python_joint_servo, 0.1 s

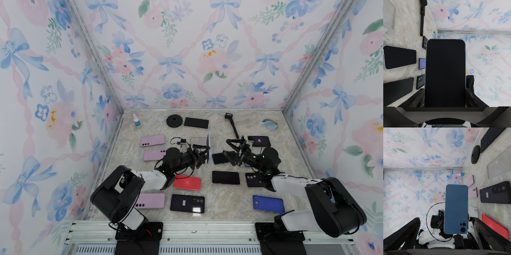R joints 19 81 23 58 -39 91, 311 -86 207, 53 85 -1, -2 0 -100, 91. L joints -34 89 29 54 28 -87, 298 9 181, 46 -88 -10, 6 -8 100, 69. Camera -117 75 885, 63 0 -78, 0 -100 0
right.servo_j([0.326, 1.414, 0.402, 1.008, -0.683, 1.581])
right.gripper.move(0.091)
left.servo_j([-0.596, 1.558, 0.511, 0.935, 0.486, -1.522])
left.gripper.move(0.069)

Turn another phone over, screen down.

right.servo_j([0.359, 1.432, 0.410, 1.032, -0.686, 1.578])
right.gripper.move(0.092)
left.servo_j([-0.591, 1.536, 0.521, 1.011, 0.457, -1.559])
left.gripper.move(0.028)
